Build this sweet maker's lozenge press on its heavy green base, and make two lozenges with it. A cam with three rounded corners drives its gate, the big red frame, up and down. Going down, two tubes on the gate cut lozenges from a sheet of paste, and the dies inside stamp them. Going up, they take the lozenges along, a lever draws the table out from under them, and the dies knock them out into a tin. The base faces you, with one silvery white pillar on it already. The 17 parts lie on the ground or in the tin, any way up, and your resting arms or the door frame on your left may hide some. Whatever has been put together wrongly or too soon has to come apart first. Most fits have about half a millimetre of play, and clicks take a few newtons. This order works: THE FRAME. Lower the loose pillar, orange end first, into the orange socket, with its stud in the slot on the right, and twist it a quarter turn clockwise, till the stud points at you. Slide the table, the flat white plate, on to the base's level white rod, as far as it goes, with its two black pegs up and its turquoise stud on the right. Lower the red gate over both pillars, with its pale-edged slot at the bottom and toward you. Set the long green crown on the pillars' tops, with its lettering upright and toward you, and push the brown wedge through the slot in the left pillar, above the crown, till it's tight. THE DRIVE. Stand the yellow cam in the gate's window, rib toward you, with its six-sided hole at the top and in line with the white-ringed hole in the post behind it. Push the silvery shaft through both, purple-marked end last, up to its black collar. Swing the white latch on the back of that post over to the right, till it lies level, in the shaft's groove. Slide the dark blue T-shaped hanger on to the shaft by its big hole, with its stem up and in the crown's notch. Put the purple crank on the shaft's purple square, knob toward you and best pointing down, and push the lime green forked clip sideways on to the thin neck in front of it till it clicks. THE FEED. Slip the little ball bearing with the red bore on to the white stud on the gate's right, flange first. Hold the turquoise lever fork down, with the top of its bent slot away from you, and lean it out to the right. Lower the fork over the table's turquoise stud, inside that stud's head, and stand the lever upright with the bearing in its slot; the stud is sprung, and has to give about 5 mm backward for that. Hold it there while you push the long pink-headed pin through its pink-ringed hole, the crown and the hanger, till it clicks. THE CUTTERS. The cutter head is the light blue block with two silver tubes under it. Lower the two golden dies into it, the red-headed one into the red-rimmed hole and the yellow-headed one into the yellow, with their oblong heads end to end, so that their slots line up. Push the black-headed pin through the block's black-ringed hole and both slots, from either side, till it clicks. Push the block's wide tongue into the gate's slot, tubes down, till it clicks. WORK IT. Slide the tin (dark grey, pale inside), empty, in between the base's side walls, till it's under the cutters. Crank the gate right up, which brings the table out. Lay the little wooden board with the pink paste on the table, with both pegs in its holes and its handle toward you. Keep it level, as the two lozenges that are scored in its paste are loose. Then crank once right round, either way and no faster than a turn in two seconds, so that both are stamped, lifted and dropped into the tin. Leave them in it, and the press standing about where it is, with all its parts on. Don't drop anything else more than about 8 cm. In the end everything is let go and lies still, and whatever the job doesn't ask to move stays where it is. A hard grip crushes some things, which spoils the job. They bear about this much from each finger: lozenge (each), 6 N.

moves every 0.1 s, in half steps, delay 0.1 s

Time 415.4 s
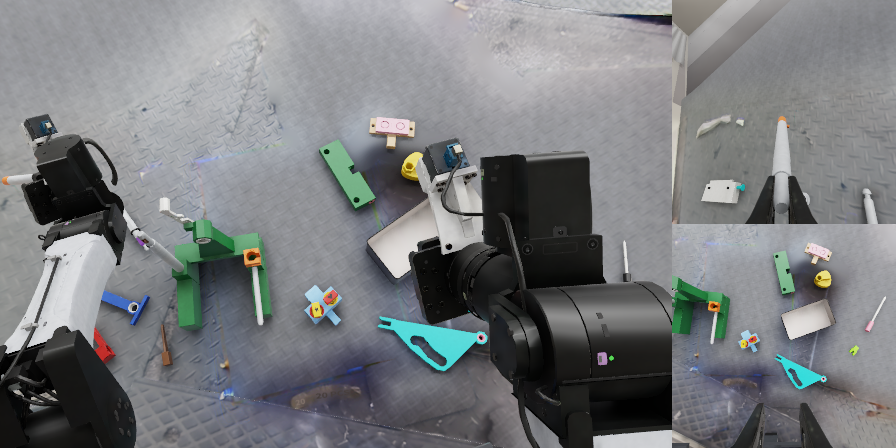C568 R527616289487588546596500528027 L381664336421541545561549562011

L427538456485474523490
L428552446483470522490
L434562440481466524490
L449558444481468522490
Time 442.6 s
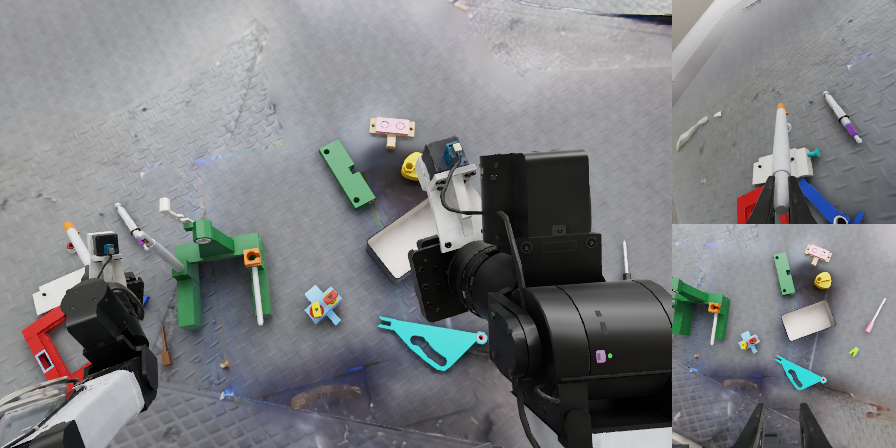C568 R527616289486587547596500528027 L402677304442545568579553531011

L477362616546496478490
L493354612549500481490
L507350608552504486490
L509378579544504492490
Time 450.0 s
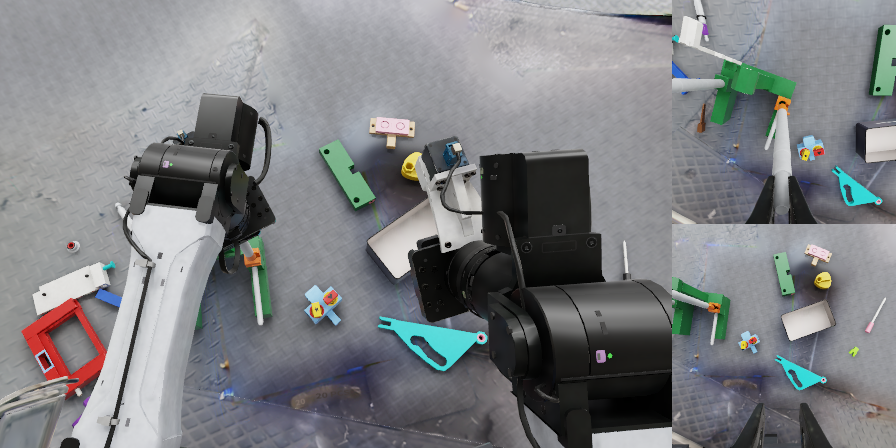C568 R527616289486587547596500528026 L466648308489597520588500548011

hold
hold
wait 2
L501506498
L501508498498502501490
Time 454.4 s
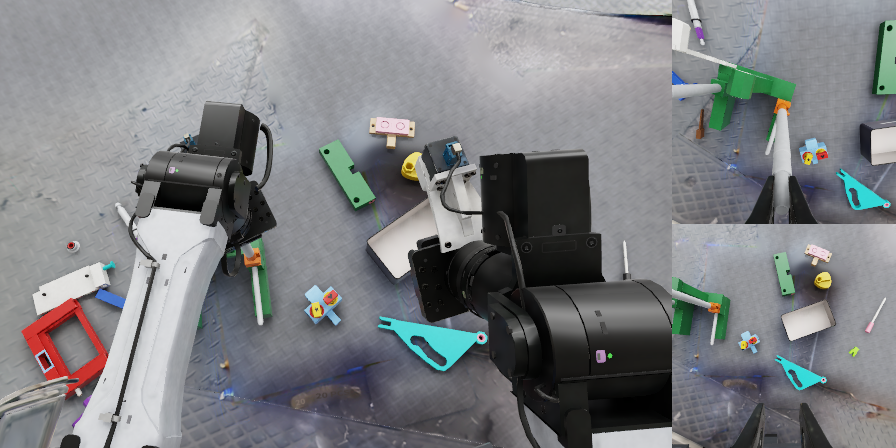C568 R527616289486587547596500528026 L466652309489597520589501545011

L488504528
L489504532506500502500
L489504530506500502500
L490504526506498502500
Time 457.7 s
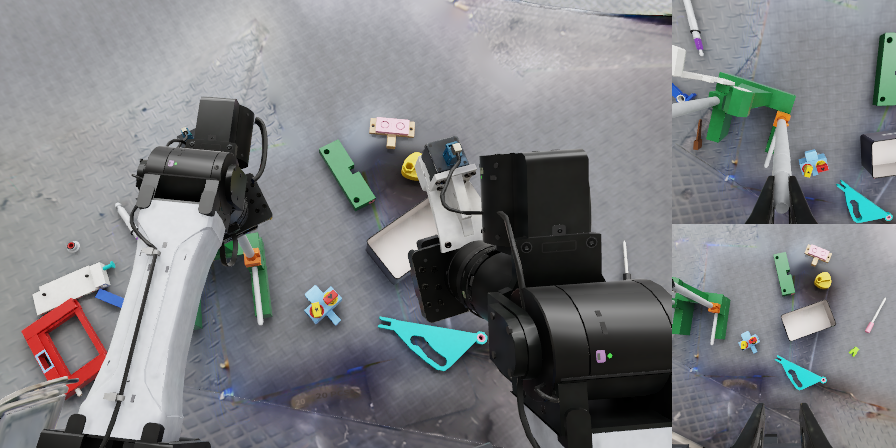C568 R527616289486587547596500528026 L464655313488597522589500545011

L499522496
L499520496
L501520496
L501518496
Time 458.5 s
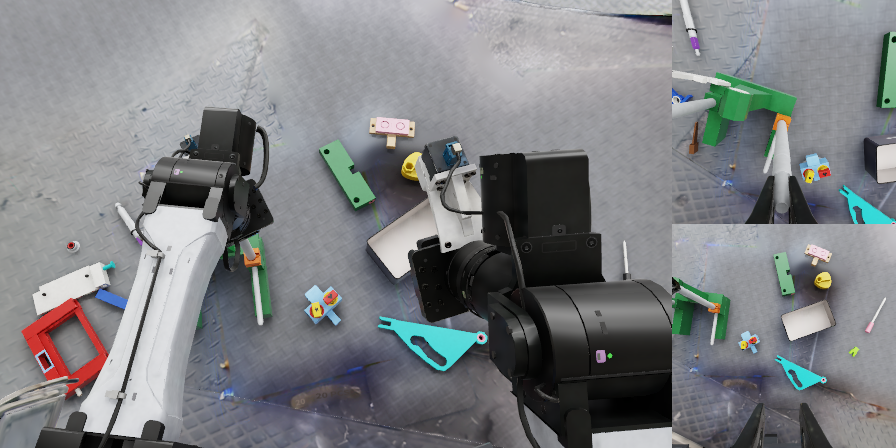C568 R527616289486587547596500528026 L464658313488597523589500545011

L502526494495500496500
L502526494495500496500
L502524494495500496500
L502522494493500496500
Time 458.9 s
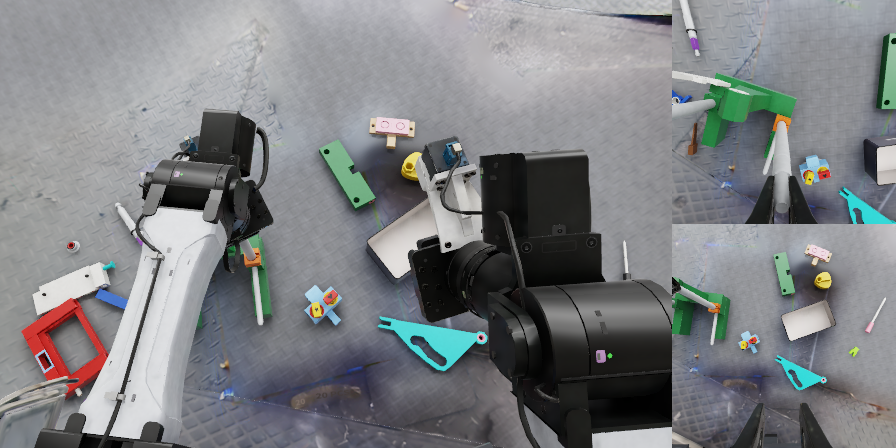C568 R527616289486587547596500528026 L463659313488596524589500546011

L502518494493500496500
L502518494493502496500
L502518494495500496500
L502518494494500498500
L502516494494502498500
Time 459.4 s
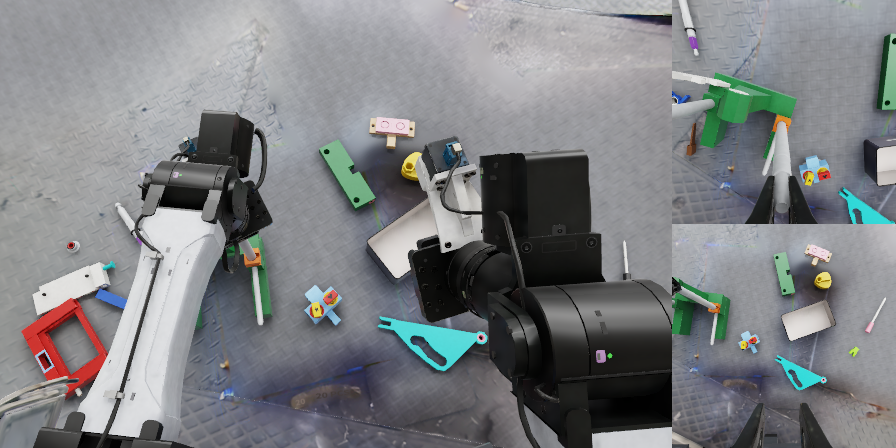C568 R527616289486587547596500528026 L463660313489596524589499546011

L504512495494502498500
L504512495
L504510495
L504508495
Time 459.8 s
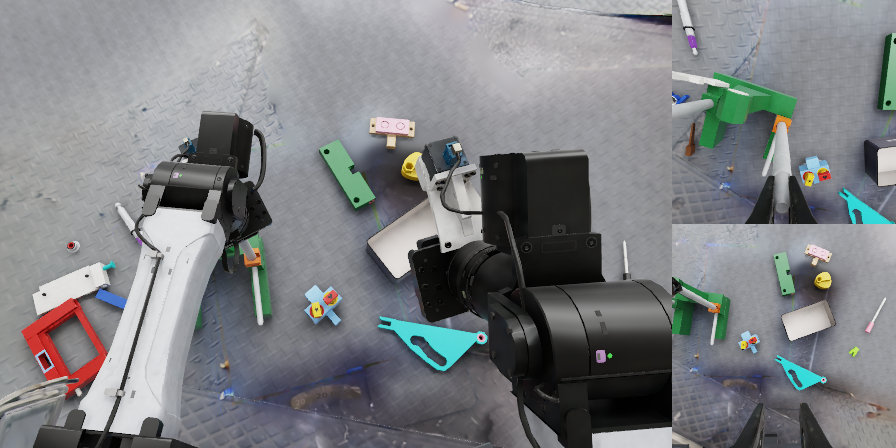C568 R527616289486587547596500528026 L463660313489597523589499546011

L504506495
L504506495
L504506495
L504506495
L502506494
L504506495
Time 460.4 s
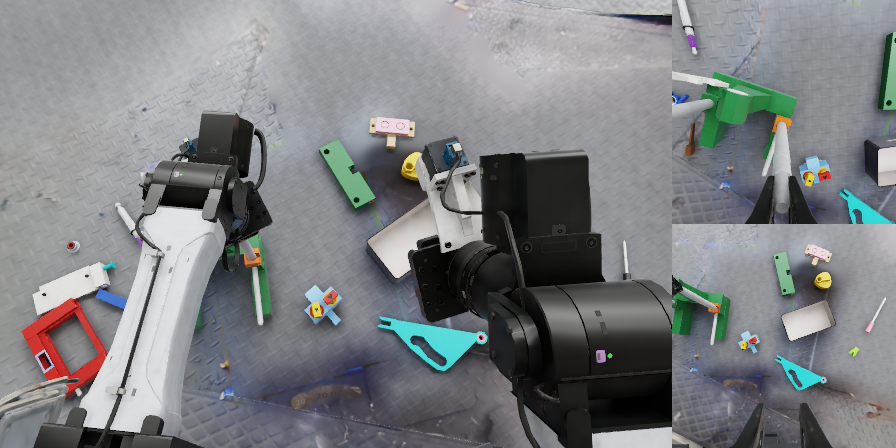C568 R527616289486587547596500528026 L463660313489597523589499546011

L503506497
L503506497
L502504499
L502504499
L502504499
L501504498
L501504498
L501504498
L502504499
L502504499
L502504499
L501504498498516499505
L501504498500530500500
L502504499500544500500
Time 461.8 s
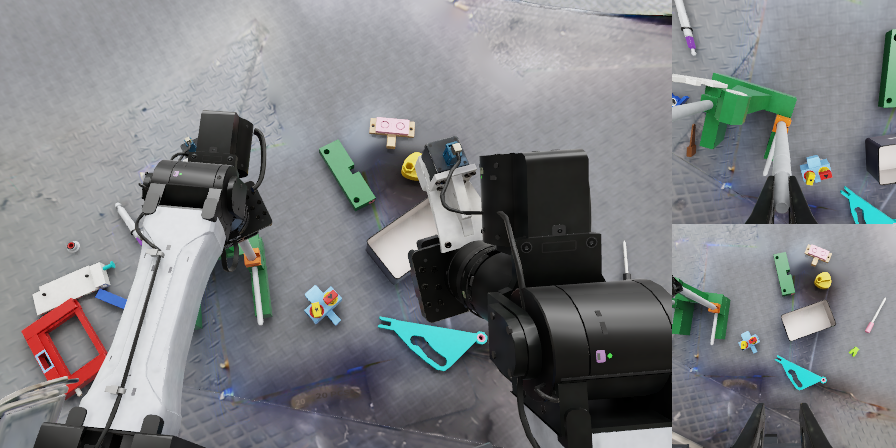C568 R527616289486587547596500528026 L463660313490597523590499543011

L504506495500552500500
L504506495500556500500
L504506495500556500500
L503506497500558500500
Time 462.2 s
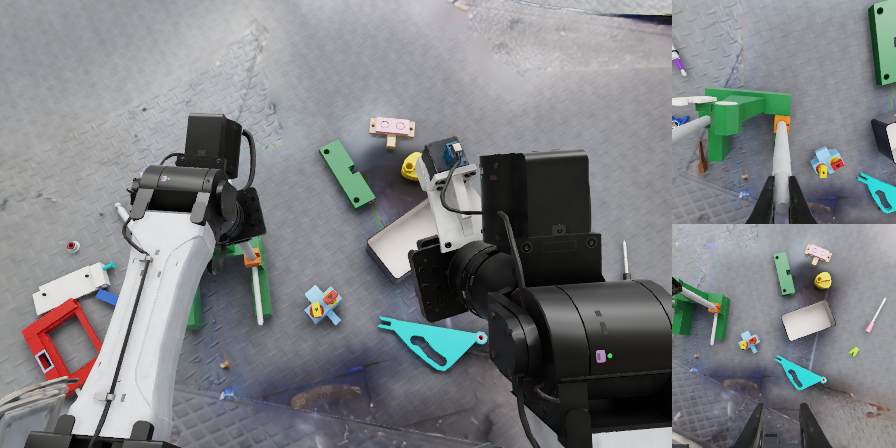C568 R527616289486587547596500528026 L463660313496597525598499521011

L504506495500558500500
L505506495500558500500
L505506495500558500500
L505506495500558500500
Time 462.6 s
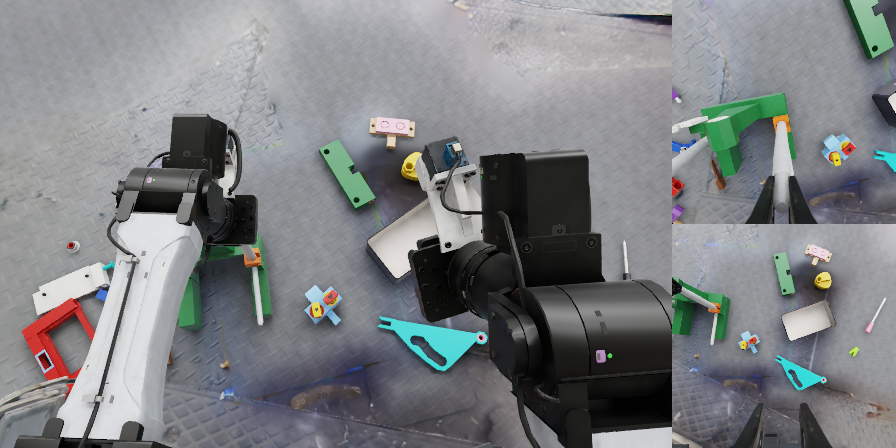C568 R527616289486587547596500528026 L463660313503597525600498494011

L505504495500558500500
L505504495500558500500
L505504497500558500500
L505504497500558500500
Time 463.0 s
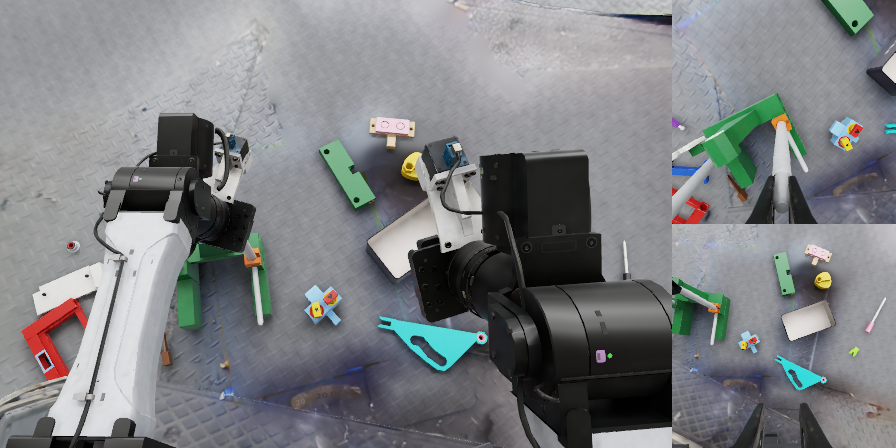C568 R527616289486587547596500528026 L463660313510597524595498468011

L505504495500558500500
L505504495500558500500
L505504495500558500500
L505504495500558500500
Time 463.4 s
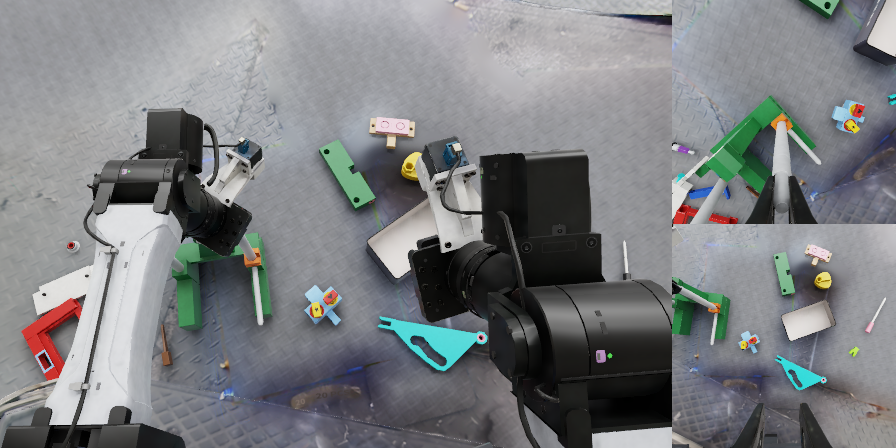C568 R527616289486587547596500528026 L463660313516597520582498443011

L506504493500558500500
L504504493500558500500
L504504493500558500500
L504504493500558500500
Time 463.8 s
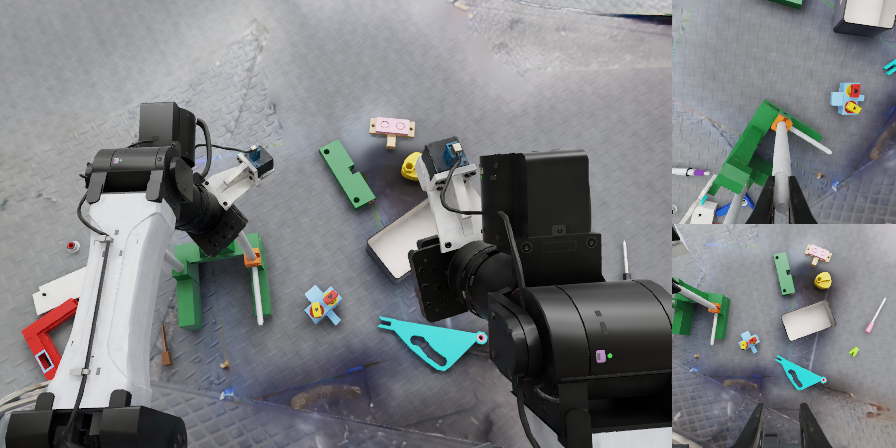C568 R527616289486587547596500528026 L463660313521596516564498423011

L504504493502558501500
L502504494502542501500
L502504494499528502500
L499504496499514502500
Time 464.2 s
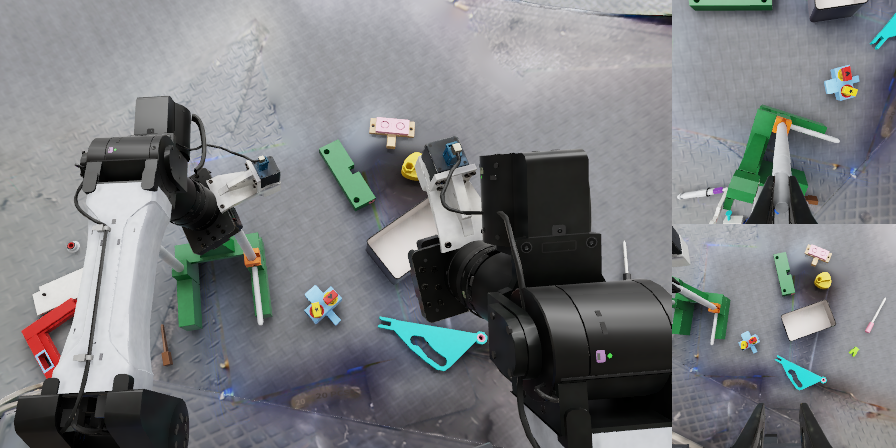C568 R527616289486587547596500528026 L463660314525596511545499411011

L497504495499510502500
L497504495499508502500
L497504495499506504500
L497504495
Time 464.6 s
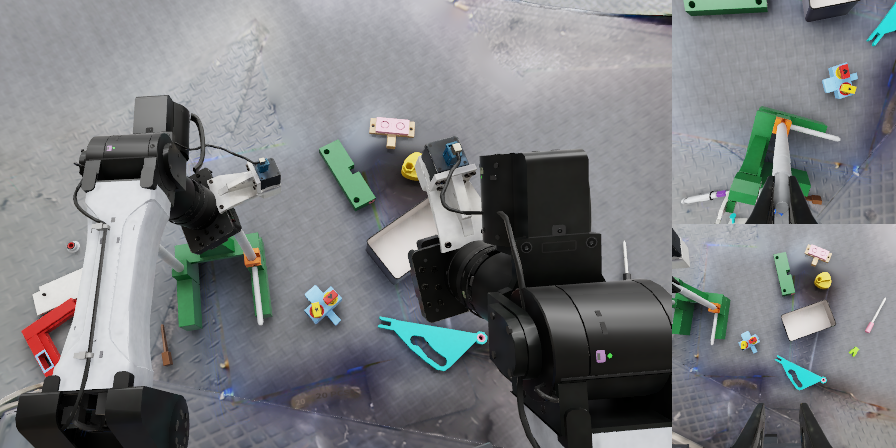C568 R527616289486587547596500528026 L463660314526596511542499409011

L497504495
L497504495
L497504495
L497504495
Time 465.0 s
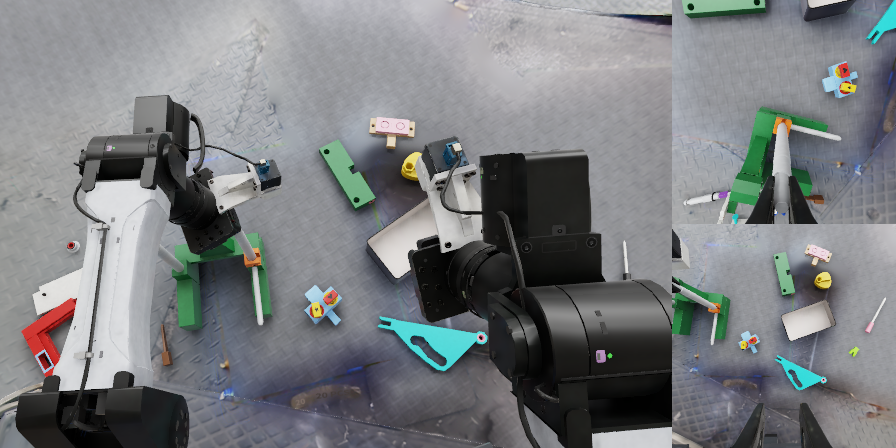C568 R527616289486587547596500528026 L463660313526596511540499408011

L497504495
L497504495
L497504495497500503524
L497504495497500503524
L498496501501498502515
L495476511510496501500
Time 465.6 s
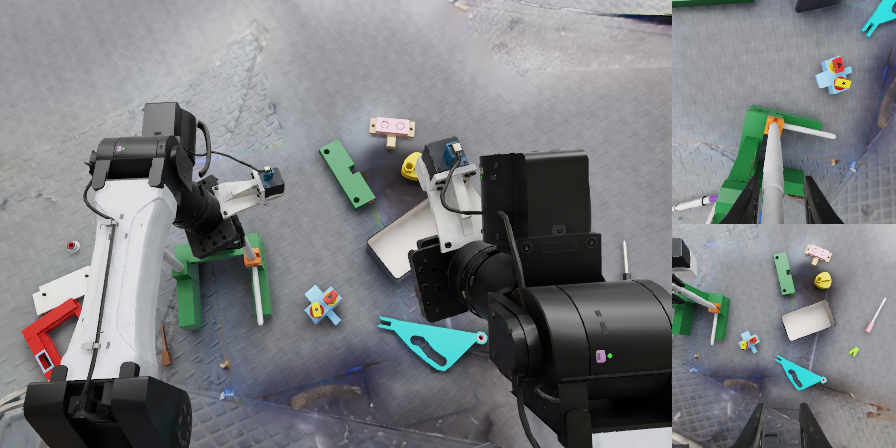C568 R527616289486587547596500528026 L464665311525597505539494408034

L494468513513496499500
L496468513513496499500
L496470513513498499500
L499470512511498499500
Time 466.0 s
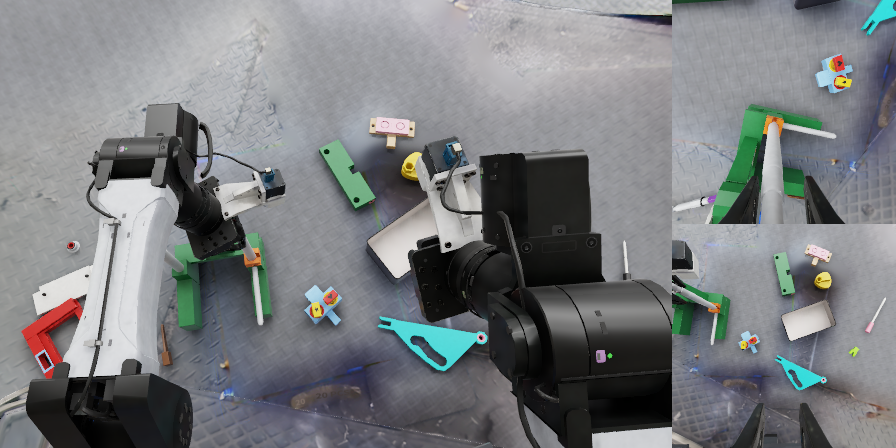C568 R527616289486587547596500528026 L464665312525597505539495408035

L500474508508498500500
L500482506
L501490504
L499496504
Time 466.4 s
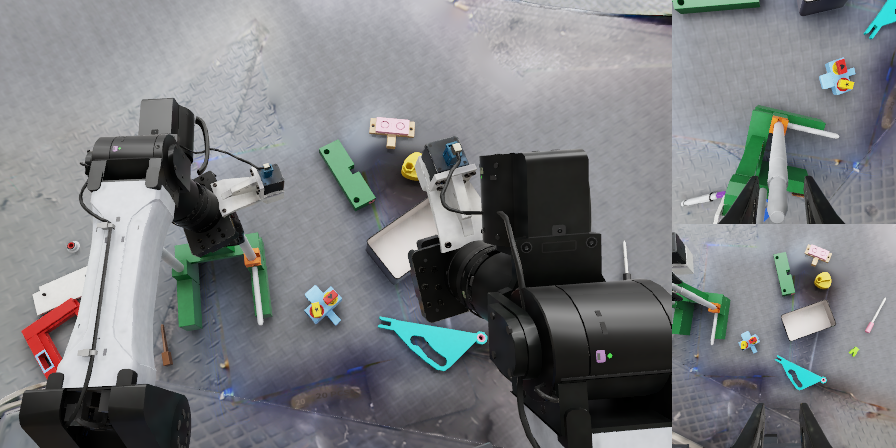C568 R527616289486587547596500528026 L464662313525596509539498408035

hold
hold
hold
L501504498
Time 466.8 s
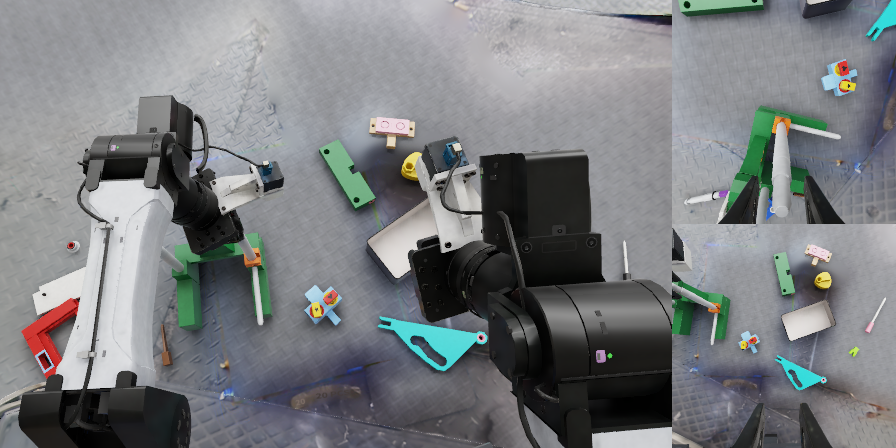C568 R527616289486587547596500528026 L464661313525596510539499408035

L501504498
R501500498498500499523 L488490492
R500500500500500500523 L475476487
R500500500500500500512 L464464481499500498500
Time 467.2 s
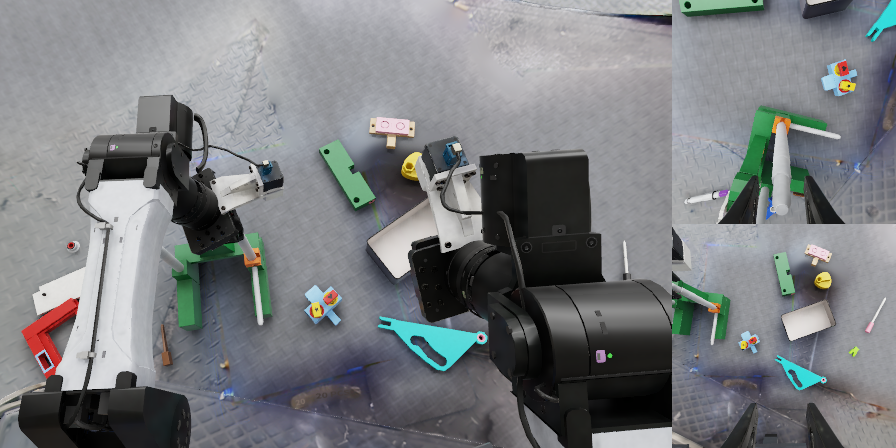C568 R527616289486587547596500528043 L463660313525596510540499408035

L455460477
R488500528502500499500 L462464466499494496500
R474500555507498498500 L472468459501486496500
R465498579511498497500 L483472451501480496500
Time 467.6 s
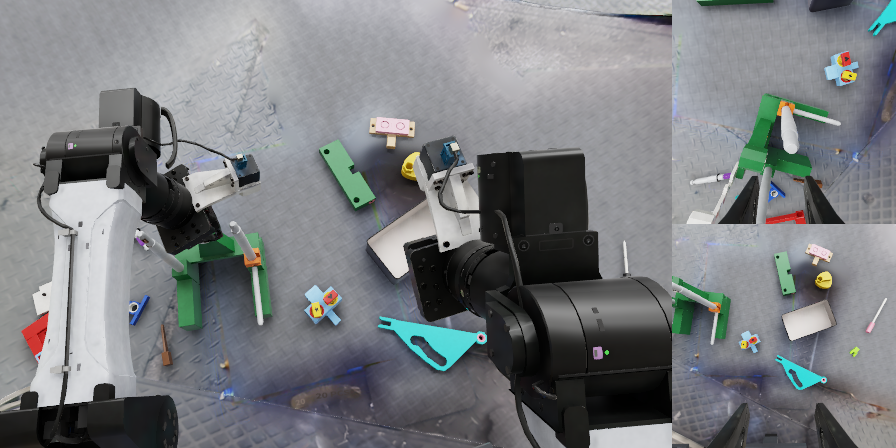C568 R525617291486588545595500530049 L456654309524596511544499410035

R476494568513500499500 L490478470504482495500
R476488570517504499500 L487482480505478495500
R469484572519504499500 L481490480504474495500
R457484585519502499500 L479492471502470494500
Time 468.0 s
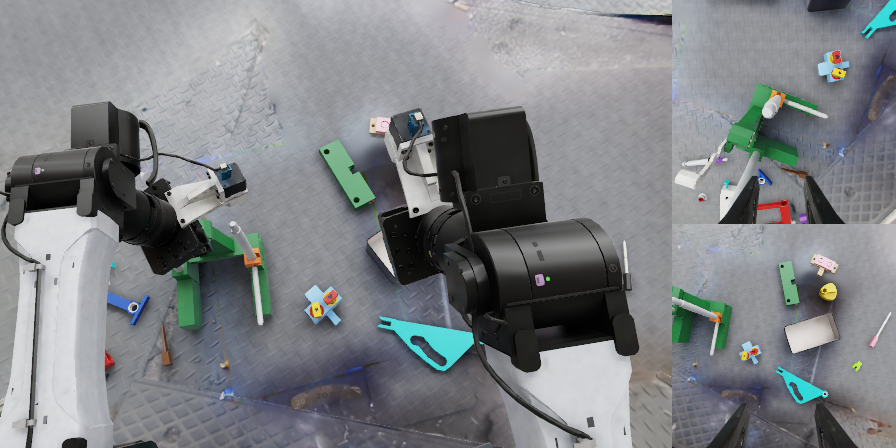C568 R521618300486587547595498532049 L455649304523596515551501414035

R470488570516502501500 L483490479503476497500
R468492570516504501500 L483484479505474497500
R460490568518504501500 L481486478505472497500
R446490578520502502500 L475488470503468497500
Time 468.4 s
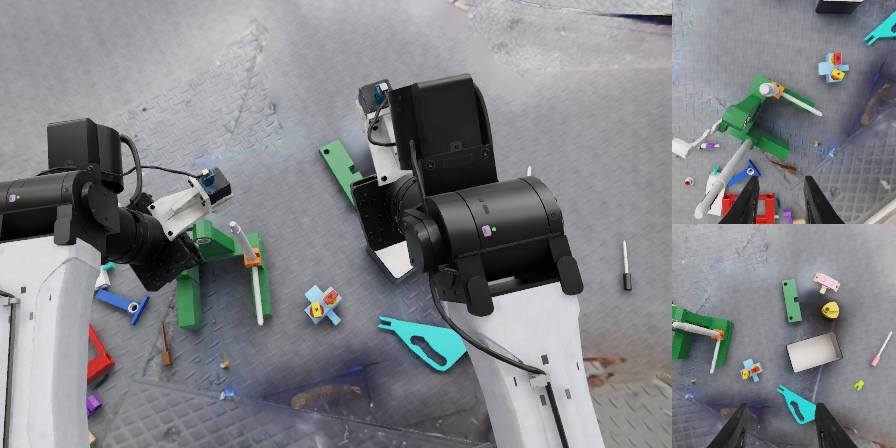C568 R514619309485585551594497534049 L452646299523596519562501421035

R460490566516504501500 L479492479503474497500
R460490566518506503500 L479490479502474499500
R454488566520506504500 L477490477502472499500
R440490572522504504500 L473490470502468499500
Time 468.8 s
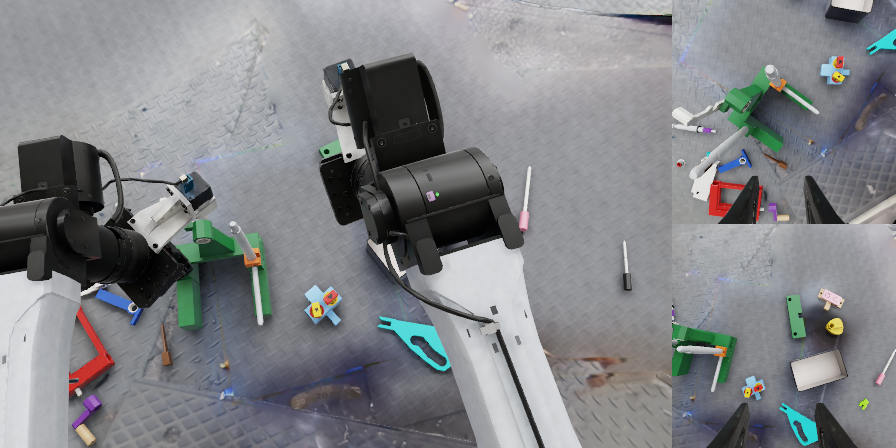C568 R506621317484583554594495535049 L450643295521595524572502430035

R454492560518504503500 L476492476502474499500
R452494559517504505500 L475490478502474499500
R448490560517504505500 L476492476502472499500
R433490566521504506500 L471494469500468500500
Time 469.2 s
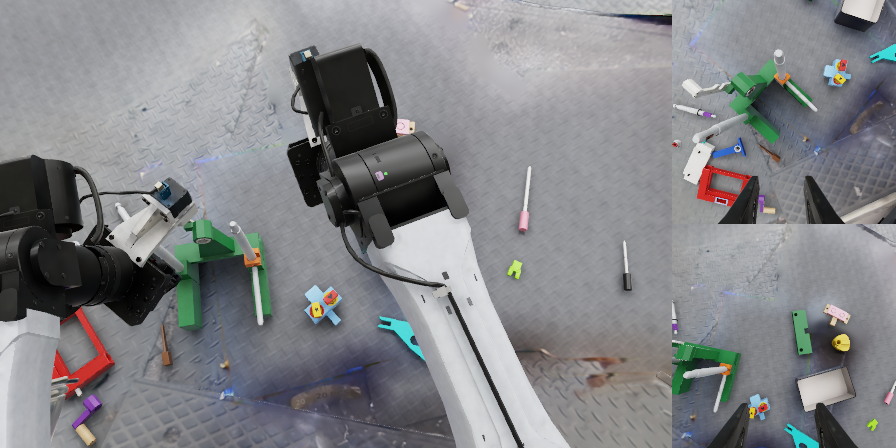C568 R498623325483580557593494536049 L447639290519594528580502440035

R447492554517504505500 L477496477500474500500
R446498549517504505500 L475492478502474501500
R444494551519506507500 L474494474500472500500
R427494558521504508500 L470494466500468500500
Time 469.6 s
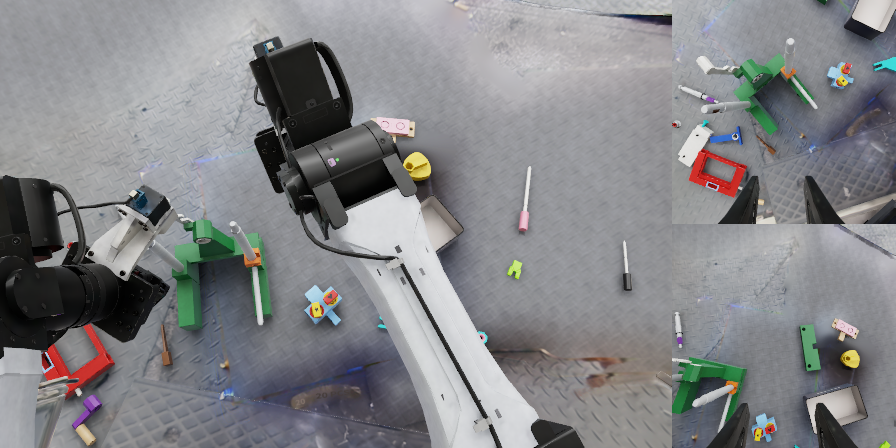C568 R488625330481577561593493537049 L445636286515594532587502451035

R443492548517504507500 L476496474500474500500
R441496546517504507500 L476494474500474500500
R438496543518506509500 L475496472500472500500
R422496546520506510500 L471496465499468498500
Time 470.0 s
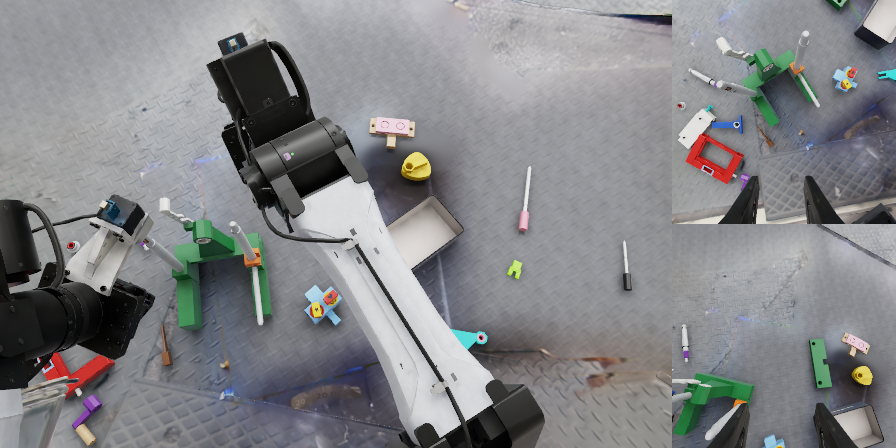C568 R478628335479574564592493539049 L442632281511593536593503463035

R439496539516504509500 L477498471498474499500
R440498537516506509500 L477496471498474499500
R438498534518506511500 L476498468498472499500
R423498538520506512500 L471496463497468497500
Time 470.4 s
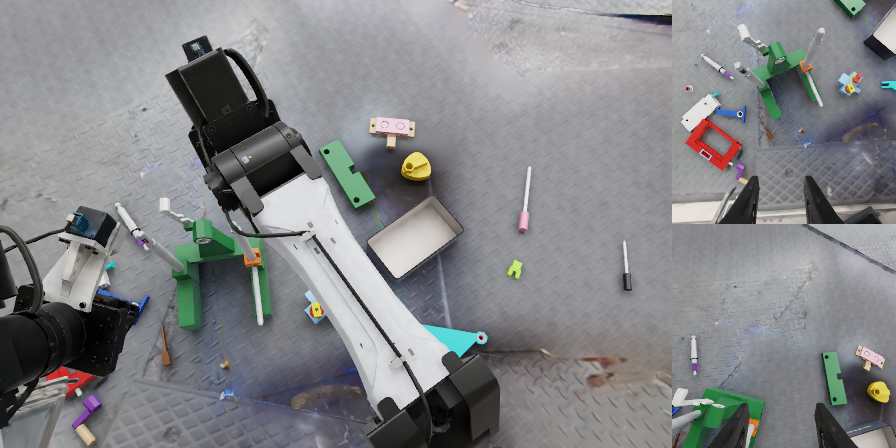C568 R467631339476571566592494540049 L439629277507592539597503475035

R435498531516504511500 L475500470498474499500
R434502529516504511500 L477498471498474499500
R434502527517506513500 L476498468496472499500
R423502528519506514500 L471496463497468497500
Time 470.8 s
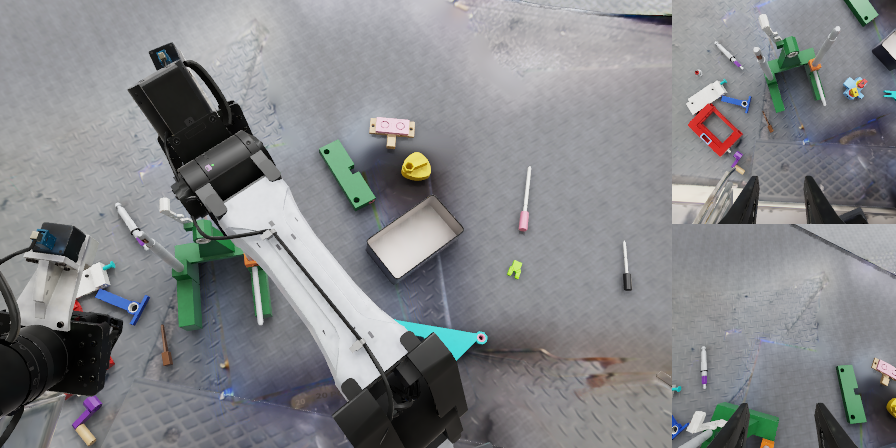C568 R456635341473568569591495541049 L437626272503591541599503488035

R435498523517506513500 L475500472496474499500
R434500521515504513500 L477496471498474499500
R432500520516506515500 L475494470498472499500
R422502519518506516500 L471490465498468499500
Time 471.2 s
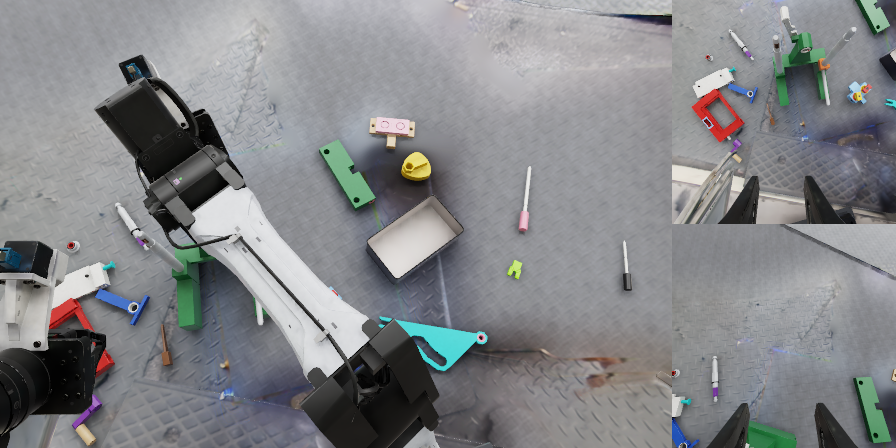C568 R444638342470563571591496542049 L434623266498591542600501503035

R435502515515506515500 L475494472498474499500
R433506510513504514500 L475492472500474500500
R433504510514506516500 L473486471500472500500
R424504510516506517500 L468482466502468501500
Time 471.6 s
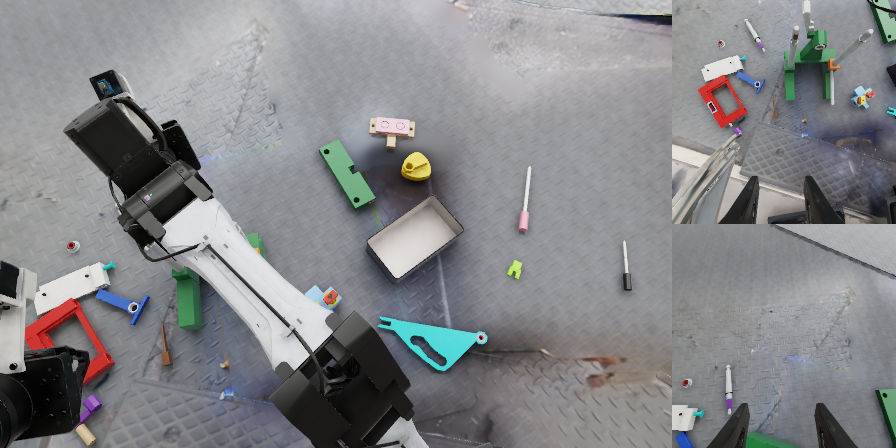C568 R434642341467560572590498543049 L431621262494591541599500514035

R438504507515506515500 L476484476502474501500
R435508502513504514500 L483494487499484502500
R435508500514506516500 L488502497498492501500
R425508499515506519500 L487506502498494501500
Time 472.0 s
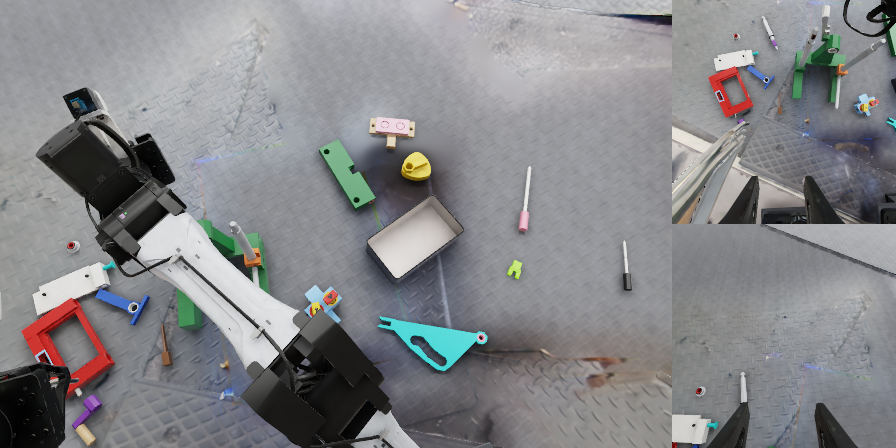C568 R424646339463557574590500544049 L429618258490590542597499525035

R440504499512506516500 L487506502
R439510495512506518500 L486504504
R440512493512506518500 L488504505
R432516491513506520500 L492504506
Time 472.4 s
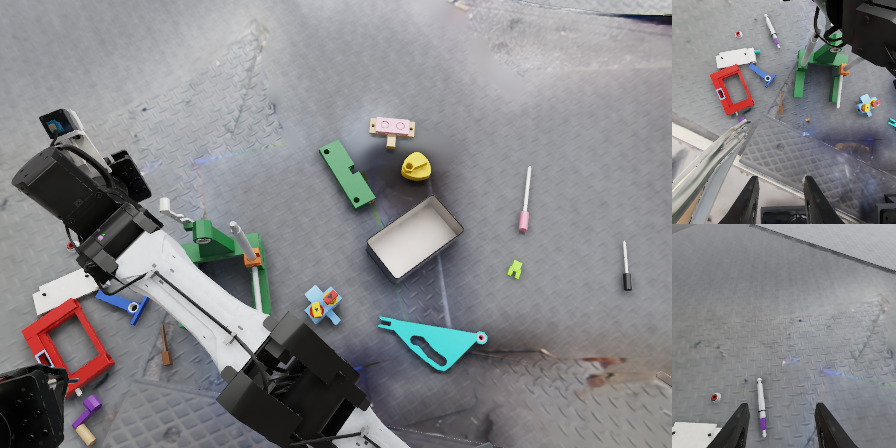C568 R413651335460553575589503546049 L429618257489590541596500527035

R445512495510506515500 L494504507
R453526489509504511500 L494502507
R462534489508506509500 L496500505
R465540492508506509500 L499500504
